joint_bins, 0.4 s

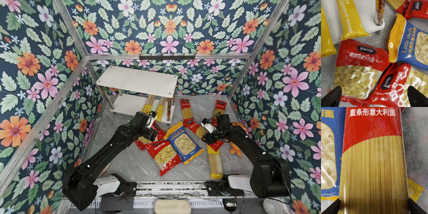R joints 3 76 48 -41 -15 -28, 287 -247 90, 33 27 -90, 57 -82 -4, 76. L joints -31 71 59 -39 3 2, 289 122 188, 51 -36 -78, -57 -82 1, 92. Camera -108 60 897, 63 0 -78, 0 -100 -1

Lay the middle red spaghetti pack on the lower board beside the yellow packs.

136 124 137 83 89 48 98 135 116 127 101 176 186 254
